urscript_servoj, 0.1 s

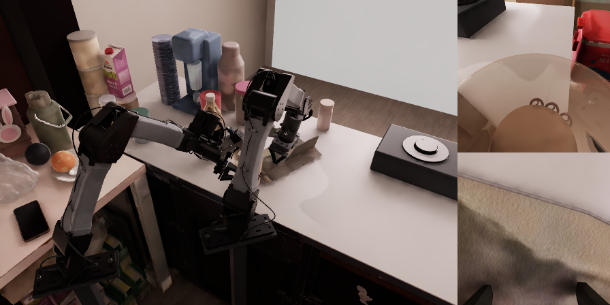R joints -46 117 78 -51 -12 -90, 279 -465 18, 15 13 -98, 69 -73 0, 70. L joints -60 124 83 -2 57 37, 135 -294 121, -52 -77 -37, -83 56 0, 79. Camera -616 -38 837, 75 -20 -63, -28 -96 -2
servoj([-0.8074, 2.0407, 1.3658, -0.8904, -0.2023, -1.5661]) # right
rq_move(62) # right
servoj([-1.0456, 2.1594, 1.4483, -0.0354, 0.9901, 0.6528]) # left
rq_move(37) # left

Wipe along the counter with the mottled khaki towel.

servoj([-0.7815, 2.0822, 1.3613, -0.8991, -0.2350, -1.5672]) # right
rq_move(61) # right
servoj([-1.1240, 2.2939, 1.6144, 0.0226, 0.8979, 0.5329]) # left
rq_move(38) # left
